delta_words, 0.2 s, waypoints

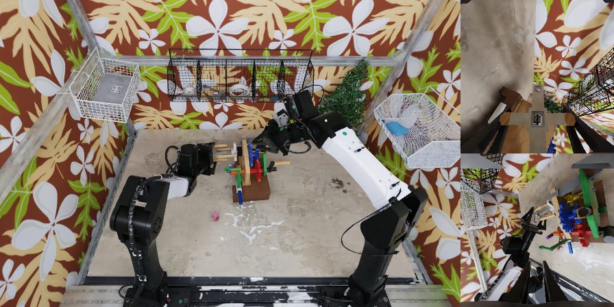R 88 563 513, -67 67 32, 66 73 -15, 18. L -67 737 620, 43 36 83, -5 -91 42, 75. Camera 874, 0 77 64, 100 0 0

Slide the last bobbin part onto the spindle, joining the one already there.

R tipaway 0 close 1 L right 0 tipaway 0 close 41
